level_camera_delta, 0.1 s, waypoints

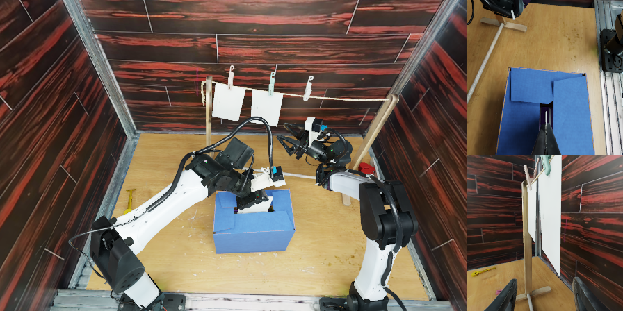R 168 596 579, -86 -24 46, 47 0 88, 60. L 89 637 350, 68 73 3, 7 -2 -100, 1. Camera 893, 0 78 63, 100 0 0

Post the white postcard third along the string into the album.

R500500500499500499501 L496497501502499496499
